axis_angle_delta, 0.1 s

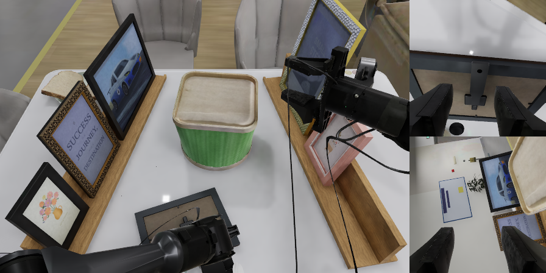R 455 -150 353, 69 71 -13, -20 1 -98, 48. L 271 27 53, 34 12 -93, -36 93 -2, 40. Camera 3 6 706, 67 1 -75, 0 -100 -1

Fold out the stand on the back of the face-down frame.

right position: 0.0 0.0 0.0; rotation: 0.78 0.32 -0.53 0.1; gripper: 4.8
left position: 0.5 1.0 0.7; rotation: 0.75 -0.64 -0.20 3.1; gripper: 4.0
